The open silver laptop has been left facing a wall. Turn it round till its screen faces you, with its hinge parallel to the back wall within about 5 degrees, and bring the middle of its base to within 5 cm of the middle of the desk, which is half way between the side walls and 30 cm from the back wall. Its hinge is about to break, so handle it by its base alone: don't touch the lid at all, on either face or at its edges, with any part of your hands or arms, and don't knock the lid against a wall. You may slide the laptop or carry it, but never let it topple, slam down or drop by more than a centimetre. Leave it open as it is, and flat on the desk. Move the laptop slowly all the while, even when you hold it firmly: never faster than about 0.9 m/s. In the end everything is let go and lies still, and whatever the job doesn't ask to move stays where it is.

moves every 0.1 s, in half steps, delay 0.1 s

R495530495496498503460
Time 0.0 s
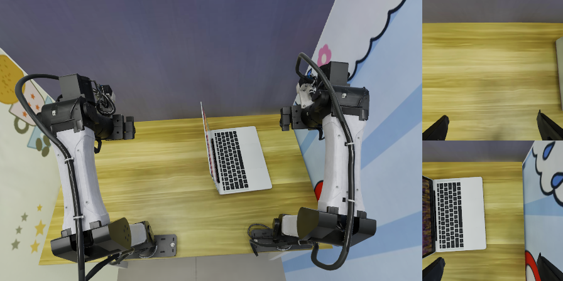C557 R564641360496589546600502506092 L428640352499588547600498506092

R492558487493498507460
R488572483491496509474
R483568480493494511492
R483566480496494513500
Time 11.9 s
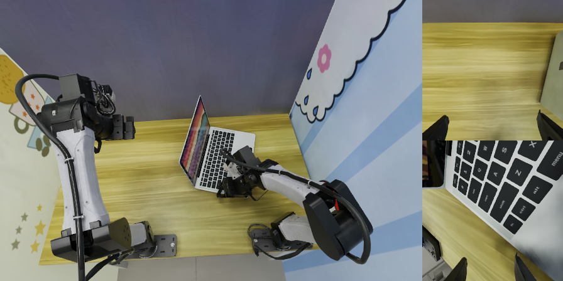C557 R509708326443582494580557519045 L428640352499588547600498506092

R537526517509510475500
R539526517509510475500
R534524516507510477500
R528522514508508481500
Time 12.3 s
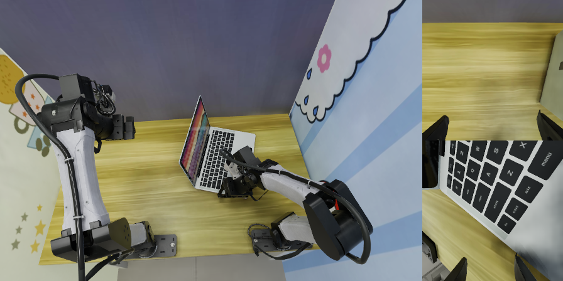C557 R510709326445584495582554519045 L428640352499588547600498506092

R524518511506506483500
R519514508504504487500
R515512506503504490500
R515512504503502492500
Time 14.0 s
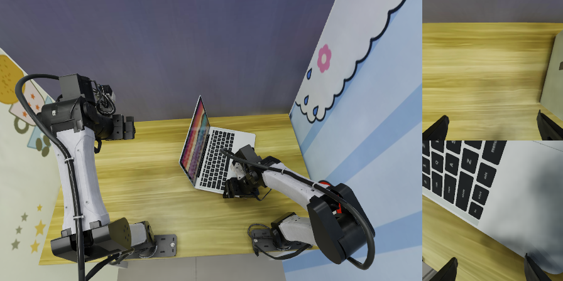C557 R518708328459591496590541516075 L428640352499588547600498506092

R492446578524460517500
R495448579525454519500
R490448574523456521500
R488450576525454523500
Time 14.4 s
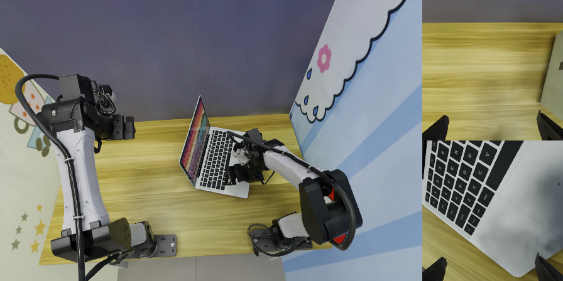C557 R522705338461592497588538528088 L428640352499588547600498506092

R489452582526450525500
R486456575524456525500
R486462579526456525500
R489464582526454525500
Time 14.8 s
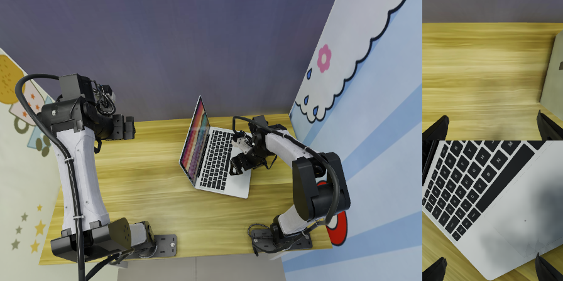C557 R526702350461592496580536549088 L428640352499588547600498506092

R488466578524460525500
R491468580524458527500
R491468586526456527500
R489468580526460527500
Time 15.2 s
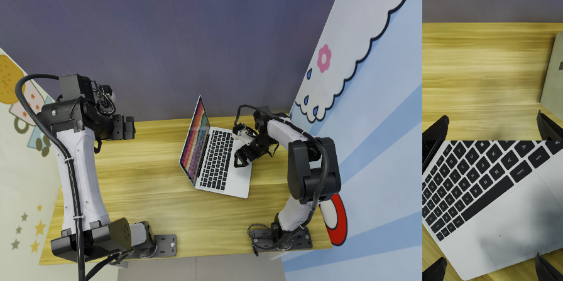C557 R529702361460592494569534564088 L428640352499588547600498506092

R489472582526458527500
R492472588526458527500
R489476582526464527500
R491482580526464527500
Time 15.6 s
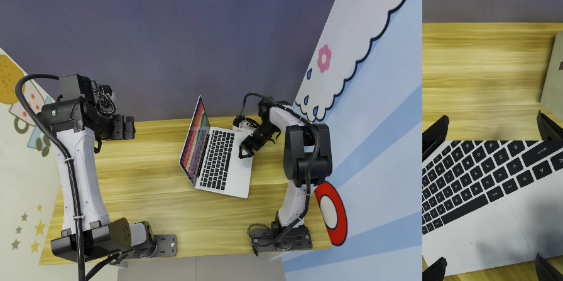C557 R532703371459591493557532576088 L428640352499588547600498506092

R493488582526462527500
R490486574522468525500
R489492570522470525500
R487492566522472525500
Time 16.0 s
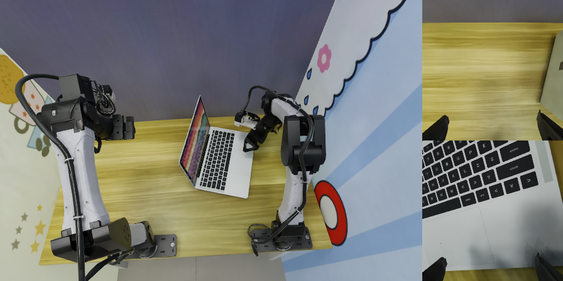C557 R536706382458590492542527587088 L428640352499588547600498506092

R487494566522474525500
R485494556518478526500
R482490549516482526500
R480486545516486526500
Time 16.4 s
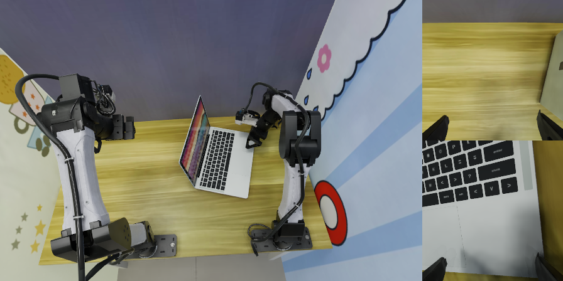C557 R538710388458590491531524592088 L428640352499588547600498506092

R480488543513488524500
R479490539511490523500
R478494529511494523500
R477492523509496521500
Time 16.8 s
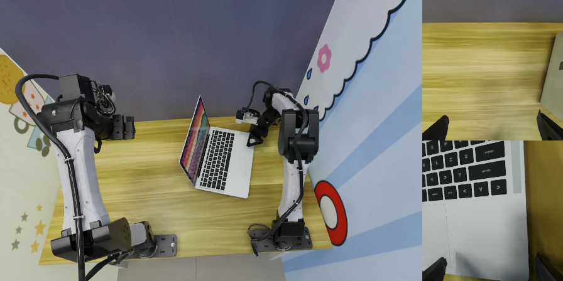C557 R539712391457590490525522594088 L428640352499588547600498506092

R476494519509498521500
R476498519507500521500
R476496515505500522500
R475496511503500522500
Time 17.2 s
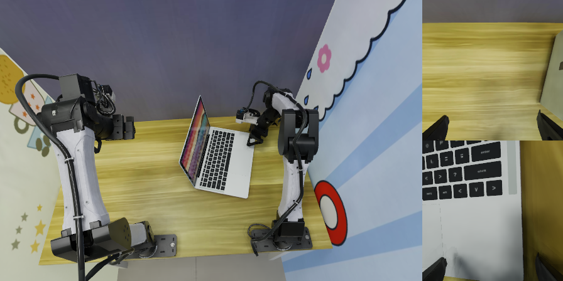C557 R539712393456590492524520595088 L428640352499588547600498506092

R475496511503500522500
R475496509503500522500
R475496509503500522500
R477496509503500522500
R476496505501500520500
R480496505500500516500
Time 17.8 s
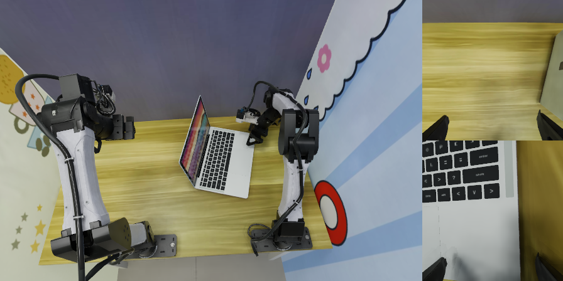C557 R539712394454589493523519595088 L428640352499588547600498506092

R482496502500500512500
R486496502499500506500
R492496503
R496498503
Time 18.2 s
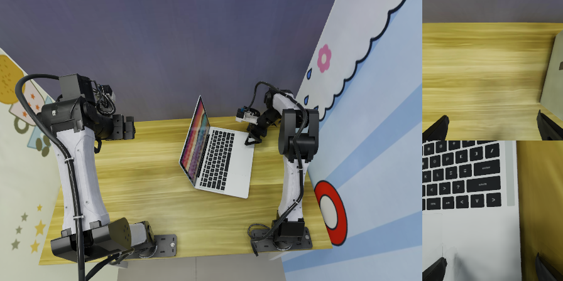C557 R536712394448585493522521595088 L428640352499588547600498506092

R500498502
hold
R502498502
hold
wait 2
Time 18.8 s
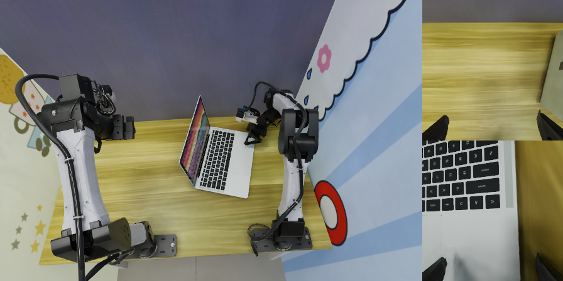C557 R536712394448585493522521595088 L428640352499588547600498506092

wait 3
R501496494496498501500
R500494484490498501500
R495494480486496504500
R491494479487494506500
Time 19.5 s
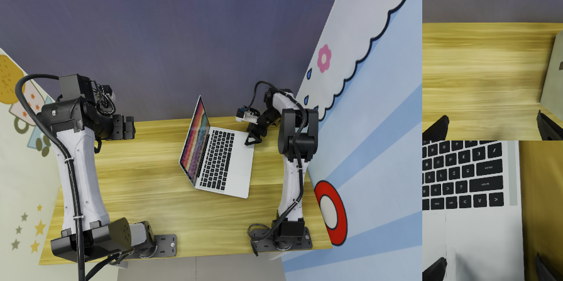C557 R537711393448585489522525594088 L428640352499588547600498506092

R487496482489494508500
R483496478491496509500
R481496464488498504500
R478496444482498500500
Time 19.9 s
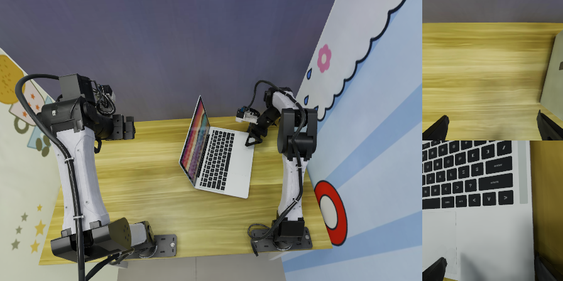C557 R536711391448584485521530593088 L428640352499588547600498506092

R479494422475500493500
R481494400470502484500
R479494390469504480500
R479494388469506478500
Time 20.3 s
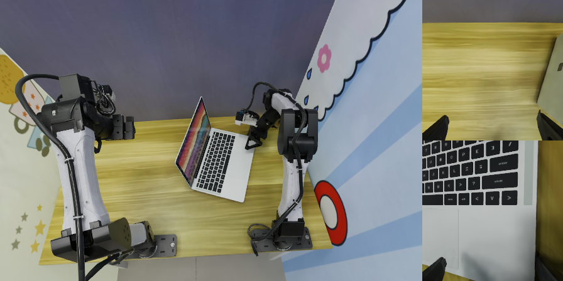C557 R536710386451585482523533591089 L428640352499588547600498506092

R479494388471508478500
R479494390471508480500
R477494390473508481500
R476494396476508485500
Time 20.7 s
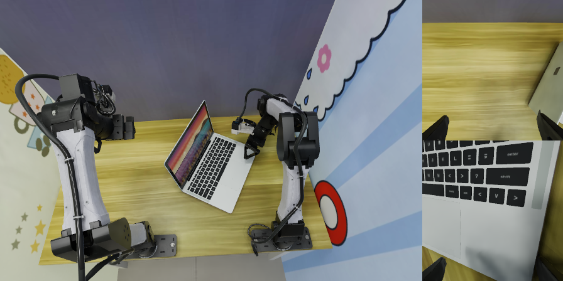C557 R535710374462589474531538587089 L428640352499588547600498506092

R476494414479506491500
R476494425481506494500
R474494429483506496500
R474494429484504498500
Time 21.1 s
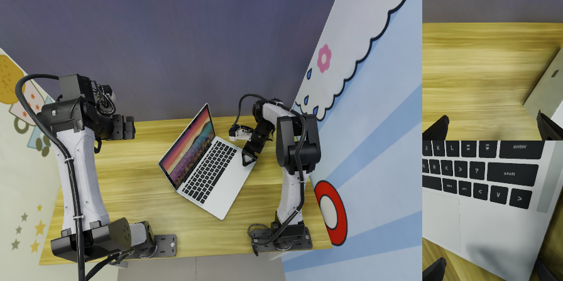C557 R534710365471591470539540583089 L428640352499588547600498506092

R476494441486502502500
R478492453487502508500
R483494464491500507500
R488494469493500505500
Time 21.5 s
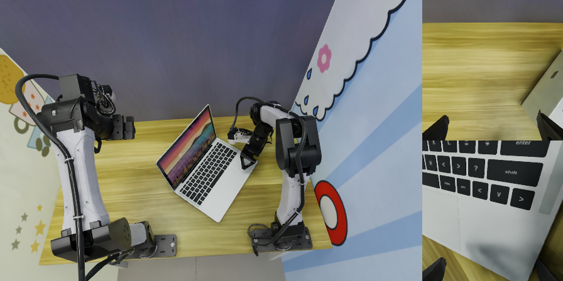C557 R534710362474591469542540582089 L428640352499588547600498506092

R492496473494500503500
R495496478498500502500
R500496482500500500500
R504498485502500498500
R504498485
R504498483
R504498483
R504498483
R502496486
R503496490
R501496490
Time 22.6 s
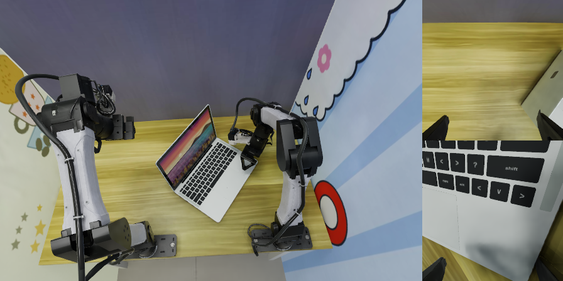C557 R535710361475592471542538582089 L428640352499588547600498506092

R499496492
R497496494
R496496497
R496496497
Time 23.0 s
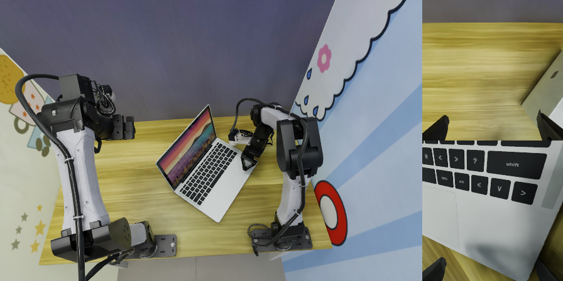C557 R535710361476592471543538582089 L428640352499588547600498506092

R496496497
R496496497
R496496497
R496496499
R494496501
R494498501
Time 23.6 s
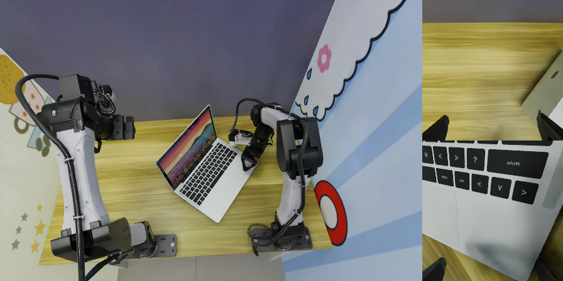C557 R535710360476592470543538582089 L428640352499588547600498506092

R494498501
R502494512 L500500500500500500460
R509490523 L500500500500500500460
R512476529 L513510476501512508474
R510464541506500503500 L528520450502522516492
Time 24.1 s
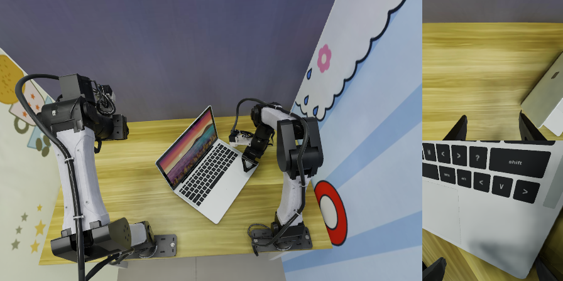C557 R536709359476591466543541580089 L429641352499588547600498506050

R508472545510498503500 L529520444502524518500
R514482547514500500500 L530516439505528524500
R518486544512500498500 L530524437503530526500
R518488542512500498500 L525528446501526524500
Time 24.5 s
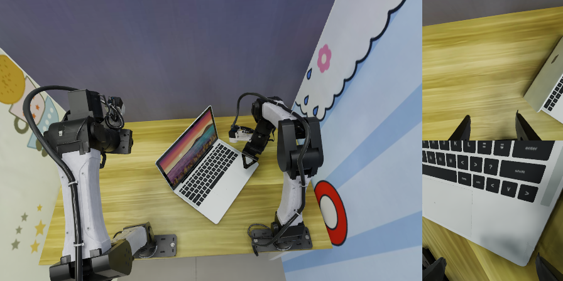C557 R535704359474590465542543580089 L434644343499587548600506493045

R518488544514500498500 L525528446501528526500
R517490540512500498500 L529534446502530528500
R517490540512500496500 L520530455501524524500
R518490542514500496500 L520532455503522526500
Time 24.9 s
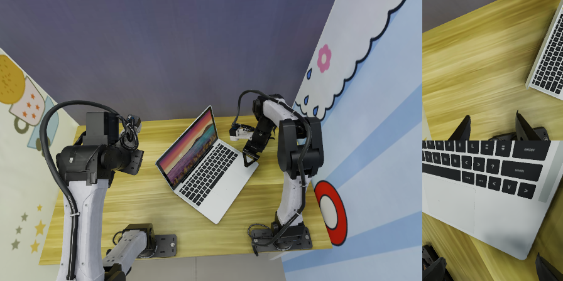C557 R535701360474590465542543580089 L441648333498587550595517475045

R517492540514500496500 L524538452502524530500
R517494538512500496500 L517534461501518524500
R517492538512500496500 L511536462503512526500
R517492538514500496500 L519546461502516530500
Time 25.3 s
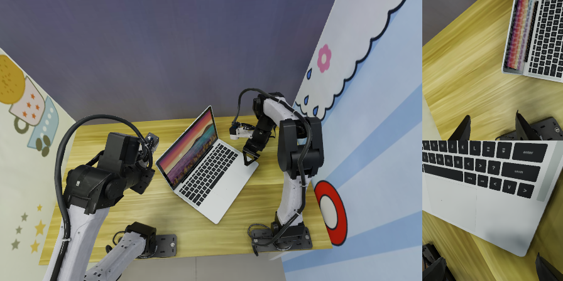C557 R535700360474590465542543580089 L448652326498585553586529458045

R517496538514500496500 L510538470501508524500
R517496536514500496500 L508538481507504525500
R517494536514500496500 L515546480510508527500
R517494536512500496500 L510538485509506521500
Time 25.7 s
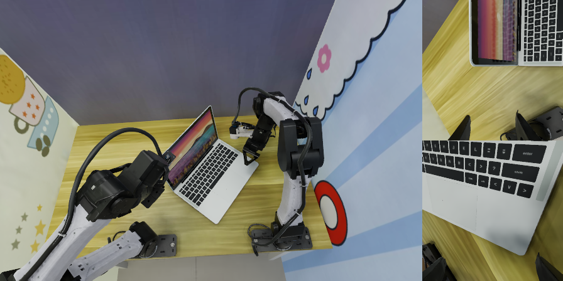C557 R535699361474590465542543580089 L453658321495585552575537446045

R517492536514500496500 L511538494513504520500
R515492536514500498500 L520548495511510525500
R515492536514500498500 L532566496508520533500
R515492534514500498500 L534568501509522535500
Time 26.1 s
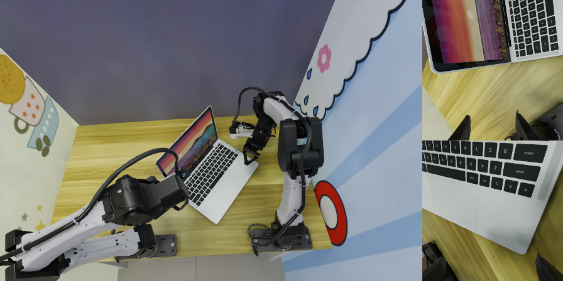C557 R535699360474590464542544580089 L459668316491584554559548435045

R515492534514500498500 L536568511508524533500
R513490535514500498500 L534568514509528535500
R513490535514500498500 L526570517507532537500
R513490535516500498500 L522570517505538540500
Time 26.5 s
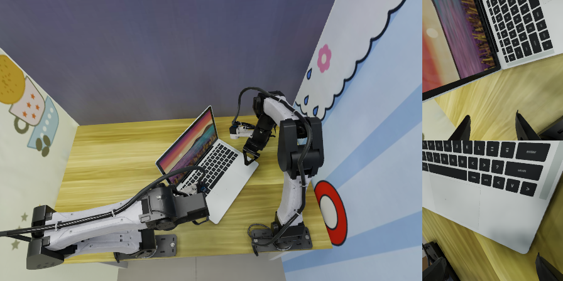C557 R535699360474589464542544579089 L466678317487581556543556429045

R511490535516500498500 L515570518504538542500
R510490533516500498500 L509568519502540544500
R510490533516500498500 L500566518502540544500
R510490531516500498500 L494562517502538542500
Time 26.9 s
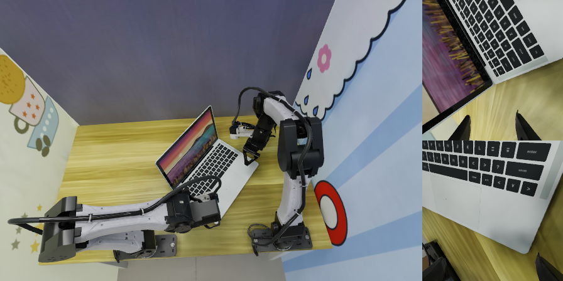C557 R535699360474589464542545579089 L472691319484579559520561424045

R510490529514500498500 L488556514503536540500
R510492529514500498500 L485552512503532538500
R510492529514500496500 L485532510504522528500
R510492529514500496500 L485528508503520526500
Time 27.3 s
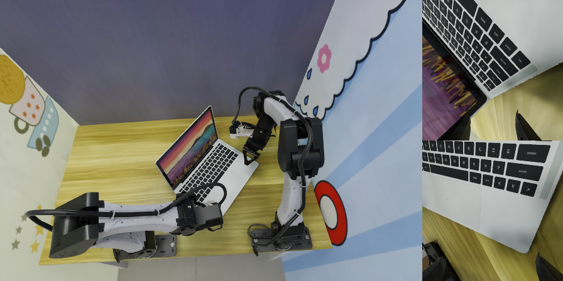C557 R535698360474590464542544579089 L474702321482577562494562422045

R510492529514500496500 L487528510503518522500
R512492529514500496500 L485526508503516522500
R510492527514500496500 L483522506502510518500
R509494521510500497500 L485520506504504512500
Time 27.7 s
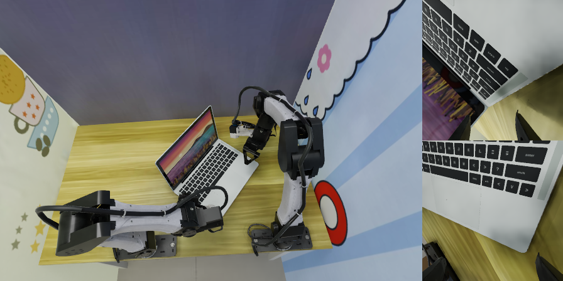C557 R535697361474590465542543580089 L474706321482575563483561422045

R508498515508500497500 L484520504503502510500
R507502509 L484518504503500508500
R507502505 L484518504505500505500
R504502501 L484518504505500505500
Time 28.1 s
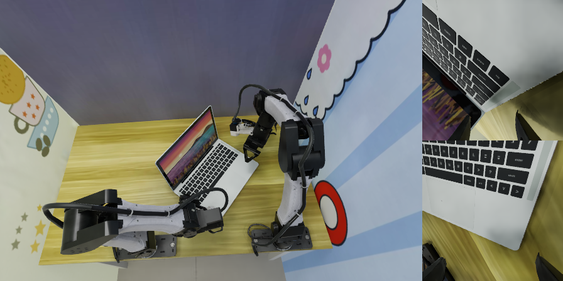C557 R536697363475592469542540582089 L474709321482575563480560423045

L482518504503500508500
L484510504503500508500
L484508502503500508500
L484508500501498506500
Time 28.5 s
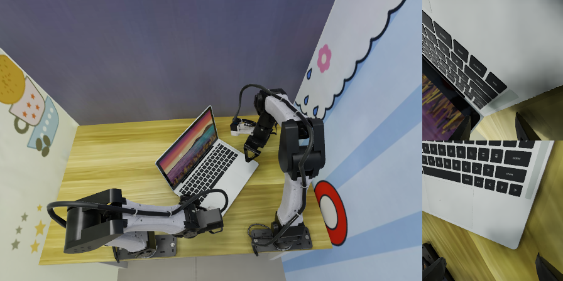C557 R536697363475592469542539582089 L474711322482574564480561424045

L484508500
L484508500
L484508500
L486508498
L488508498
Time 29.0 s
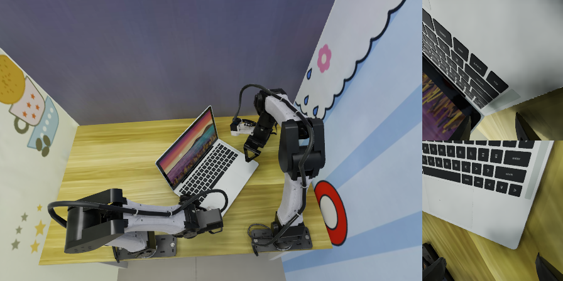C557 R536697363475592469542539582089 L474711322482573565479562424045

L489508495
L491508495
L493508495
L495508495
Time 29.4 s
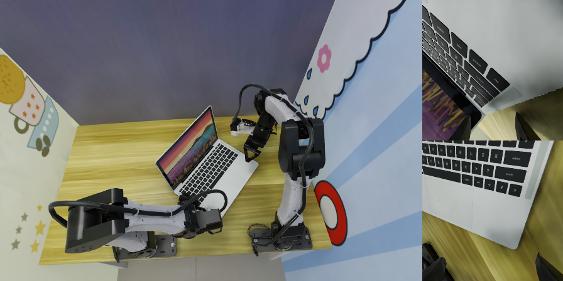C557 R536697363475592469542539582089 L473710323480572566478563425045

L495508495
L495508495
L495508495
L495508495
L495508495
L495508495
L495508495
L495508495
L495508495
L503498504
L510490515
L517490518
L527490521
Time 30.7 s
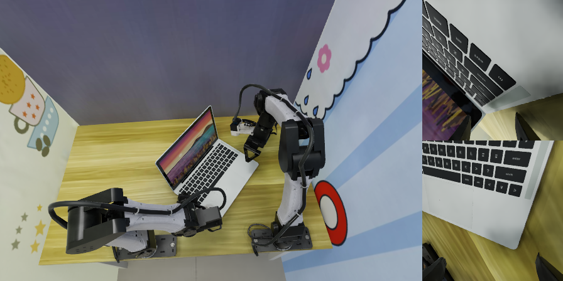C557 R536697363475592469542539582089 L471710324478572565479562424044

L535488522501506496500
L539486523503506494500
L539480523507504491500
L539474523509504489500
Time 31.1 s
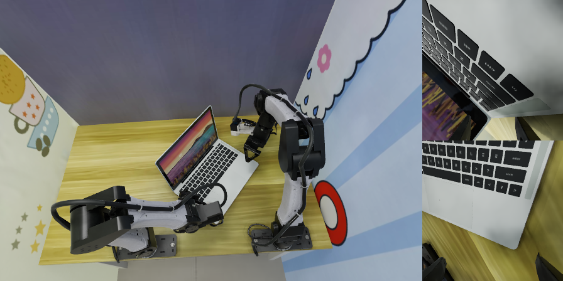C557 R536697363475592469542539582089 L472710326477572566478562425044

L553464537515506490500
L566452556519508489500
L579454574517510492500
L588456583515512494500
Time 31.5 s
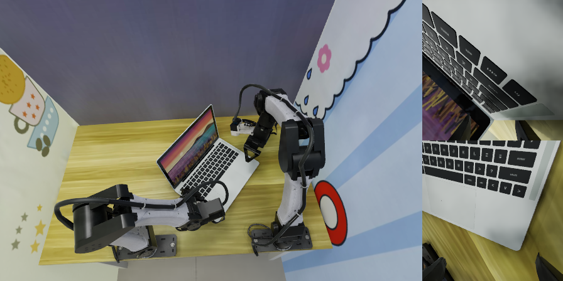C557 R536697363475592469542539582089 L474710329477571566475562425044

L590456585514514496500
L588456583512514496500
L573456565511510492500
L569456561511508490500
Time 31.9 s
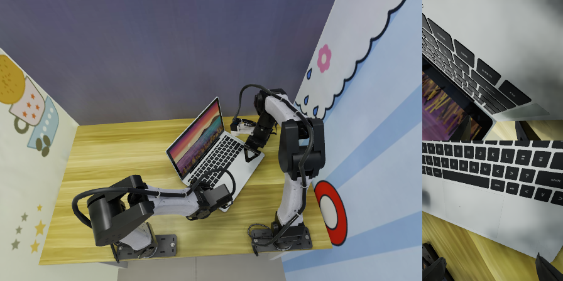C557 R536697363475592469542539582089 L481710338478571567470561427045

L567454560513506488500
L564454556512504486500
L559454547514504486500
L551454538514502486500
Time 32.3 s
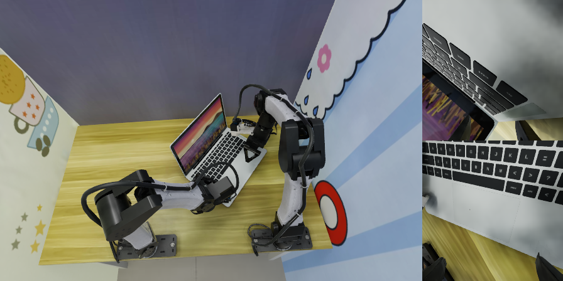C557 R536697363475592469542539582089 L484711342478571567466559426045

L544462528510502487500
L539468523508502487500
L535472518507502489500
L532474516505502489500
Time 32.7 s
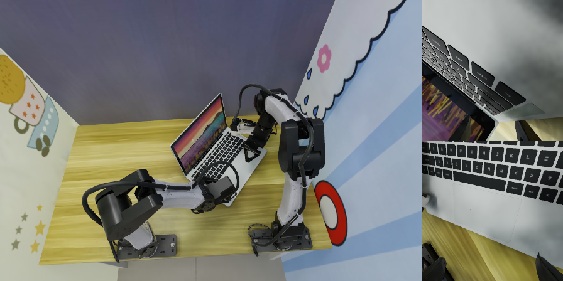C557 R536697363475592469542539582089 L484711343478572566465558426045

L528478512503502492500
L525482509501502492500
L523484505499502494500
L521488503497502494500
L523486505497502494500
L523486505499502494500
L523486507499502492500
L523486507501502492500
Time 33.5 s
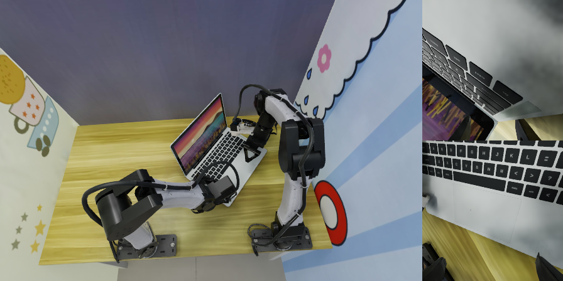C557 R536697363475592469542539582089 L484711342478572566464557426045

L523486507501502492500
L521486507501502494500
L521486507501502494500
L515486508
L513488508
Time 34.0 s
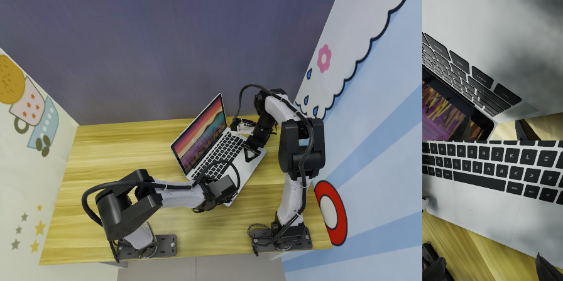C557 R536697363475592469542539582089 L486711342479574564465555425045

L511488509
L511488509
L509488509
L509488509
L509488509506500497500
L509488507506498497500
L507488507506498497500
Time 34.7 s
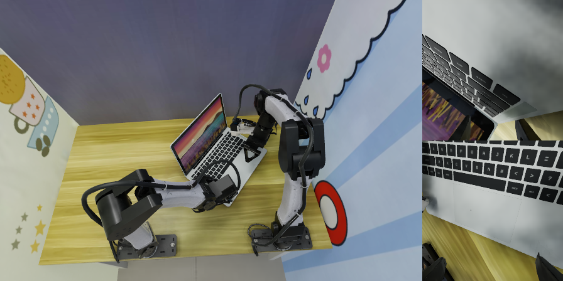C557 R536697363475592469542539582089 L486711342480575563464555424045

L505490509506498497500
L499490510506498499500
L499490508506498499500
L501490508506498499500
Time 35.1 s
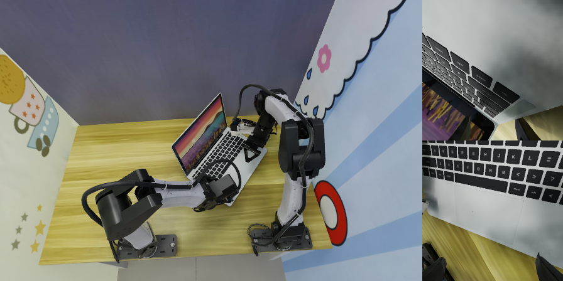C557 R536697363475592469542539582089 L487711342481575563465555424045

L499490506506498501500
L499492506506498501500
L497494504
L497494504
L496496503
